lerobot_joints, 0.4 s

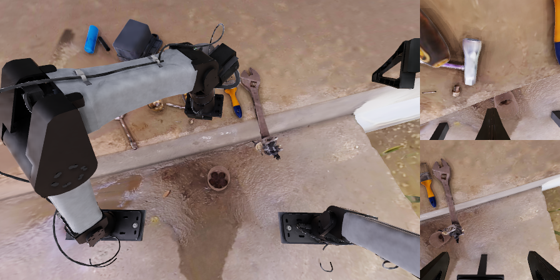R joints -13 77 98 -85 -6 -11, 273 -345 531, 45 0 -89, -1 -100 -1, 90. L joints -42 118 94 -58 -4 -36, 322 21 292, 14 -4 -99, -10 -99 3, 2. Camera 44 2 786, 37 1 -93, 2 -100 -1
{"right_j1.pos": -13.1, "right_j2.pos": 77.3, "right_j3.pos": 97.8, "right_j4.pos": -84.5, "right_j5.pos": -6.4, "right_j6.pos": -11.3, "right_grip.pos": 98, "left_j1.pos": -42.5, "left_j2.pos": 118.5, "left_j3.pos": 94.1, "left_j4.pos": -57.9, "left_j5.pos": -3.7, "left_j6.pos": -36.5, "left_grip.pos": 2}

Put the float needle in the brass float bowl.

{"right_j1.pos": -13.1, "right_j2.pos": 77.3, "right_j3.pos": 97.8, "right_j4.pos": -84.5, "right_j5.pos": -6.4, "right_j6.pos": -11.3, "right_grip.pos": 98, "left_j1.pos": -25.0, "left_j2.pos": 107.3, "left_j3.pos": 82.6, "left_j4.pos": -54.6, "left_j5.pos": -1.4, "left_j6.pos": -15.2, "left_grip.pos": 0}
